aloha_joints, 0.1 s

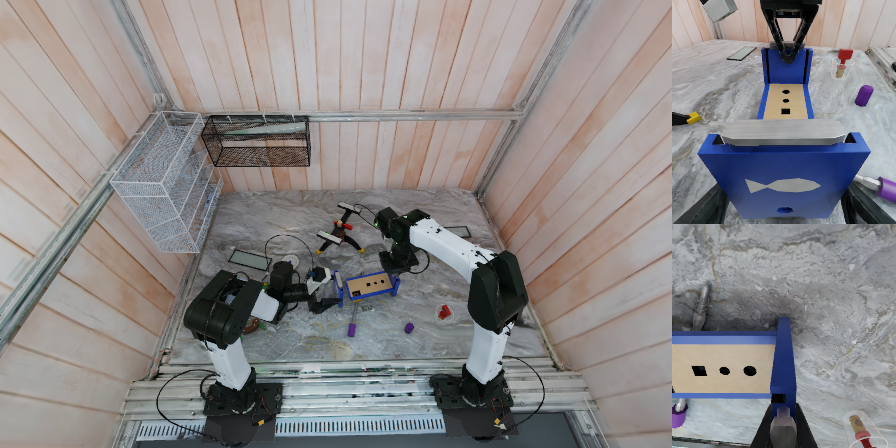R joints 30 109 91 -71 1 18, 316 -131 98, 1 -1 -100, 20 -98 1, 12. L joints -20 103 26 51 55 21, 280 56 68, 21 -94 -26, -98 -22 2, 78. Camera -117 59 880, 63 -1 -78, -2 -100 0
[-0.349, 1.798, 0.460, 0.882, 0.952, 0.366, 0.84, 0.515, 1.911, 1.582, -1.234, 0.021, 0.314, 0.13]

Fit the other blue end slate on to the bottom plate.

[-0.349, 1.793, 0.459, 0.894, 0.962, 0.360, 0.69, 0.515, 1.911, 1.582, -1.234, 0.021, 0.314, 0.00]
